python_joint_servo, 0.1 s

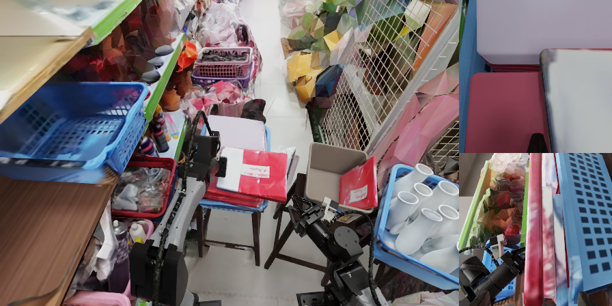R joints 14 26 10 16 -12 90, 255 -126 939, 89 45 -1, 0 0 -100, 69. L joints -16 92 83 -37 -2 -1, 433 112 949, 69 -16 -71, -24 -97 0, 0. Camera -78 78 1603, 65 -2 -76, -7 -100 -3
right.servo_j([0.249, 0.450, 0.172, 0.274, -0.218, 1.571])
right.gripper.move(0.069)
left.servo_j([-0.280, 1.597, 1.448, -0.639, -0.029, -0.026])
left.gripper.move(0.000)

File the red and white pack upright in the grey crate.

right.servo_j([0.297, 0.713, 0.200, 0.585, -0.169, 1.570])
right.gripper.move(0.059)
left.servo_j([-0.146, 1.599, 1.491, -0.684, 0.087, 0.093])
